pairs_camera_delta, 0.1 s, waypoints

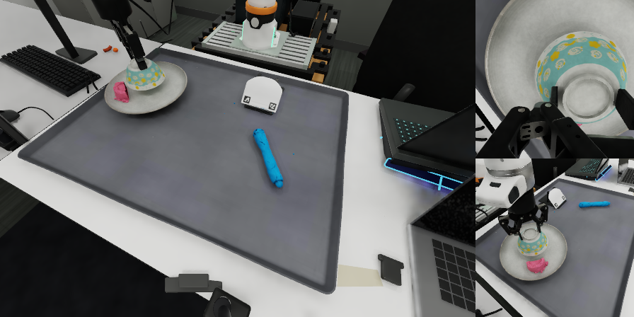R -287 -280 546, 1 56 83, 61 66 -45, 63. Camera 421, 2 -56 -83

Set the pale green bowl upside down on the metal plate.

position x=-6 y=+10 z=+11 rotation rx=+0.4 ry=+0.7 rz=-0.5 grip=-40
